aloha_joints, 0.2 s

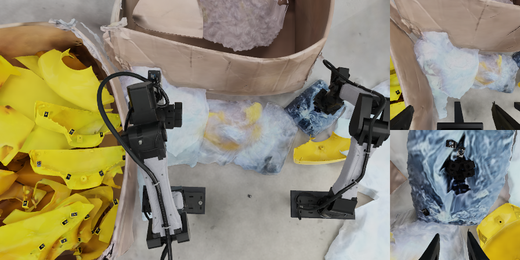R joints -8 147 86 -30 0 30, 407 -321 144, -1 1 -100, -62 -79 0, 31. L joints 13 76 98 -85 7 11, 268 305 617, 48 -1 -88, 0 -100 1, 92. Camera 58 195 1504, 17 1 -99, 3 -100 0
[0.219, 1.326, 1.710, -1.481, 0.125, 0.194, 1.00, -0.141, 2.561, 1.499, -0.526, 0.006, 0.523, 0.34]

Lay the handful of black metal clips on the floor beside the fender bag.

[0.219, 1.326, 1.710, -1.481, 0.125, 0.194, 1.00, -0.188, 2.688, 1.706, -0.607, 0.005, 0.657, 0.35]
